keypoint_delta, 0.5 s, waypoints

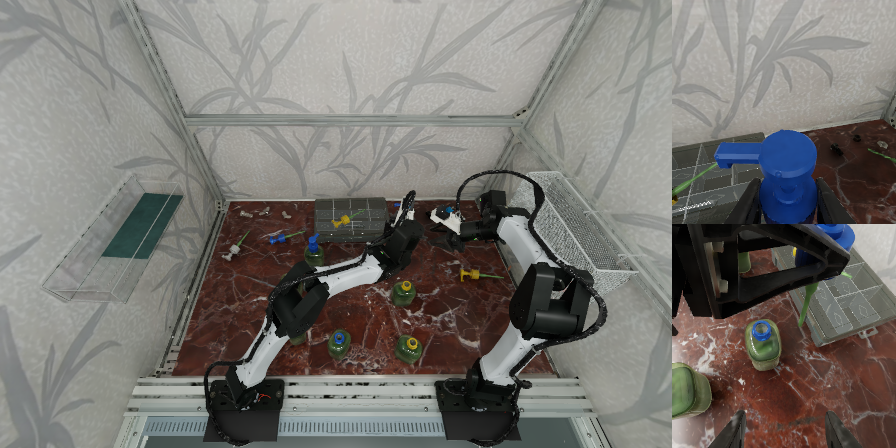R 295 689 516, -72 62 32, 35 -9 93, 47. L 202 647 567, 23 16 96, 97 -2 -23, 32. Camera 886, -1 77 64, 100 1 0

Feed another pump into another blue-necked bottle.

R500500500501500504498500496 L501511501469506507531504492
